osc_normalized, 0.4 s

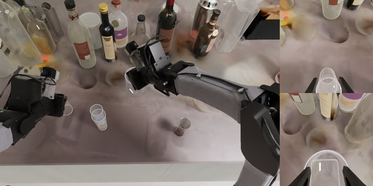R 423 -10 110, 56 39 -73, 58 -81 1, 57. L 330 256 95, 66 -11 -75, -16 -99 0, 37. Camera 3 3 702, 49 -4 -87, -3 -100 3

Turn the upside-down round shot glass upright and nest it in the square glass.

[-0.103, -0.039, 0.232, 0.158, 0.013, -0.037, -0.40, -0.029, 0.001, 0.027, -0.008, 0.040, 0.000, 1.00]
